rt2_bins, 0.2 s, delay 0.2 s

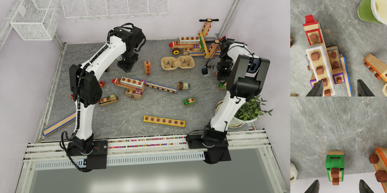R 335 -453 69, -6 -24 -97, 98 -22 -1, 54. L 377 79 167, 19 8 -98, 84 -52 12, 45. Camera -163 7 844, 47 -1 -88, -6 -100 -2

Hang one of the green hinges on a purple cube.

0 126 127 124 128 129 129 101 128 128 128 128 128 128 128
